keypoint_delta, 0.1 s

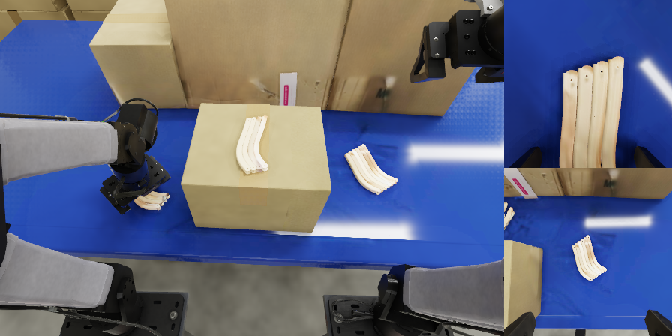R 284 243 348, 2 87 49, 100 0 -4, 92. L -259 539 332, -26 94 23, 68 1 73, 76. Camera 556, -1 80 59, 100 1 0

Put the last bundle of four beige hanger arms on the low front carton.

R500500500 L499501501509499503500501499
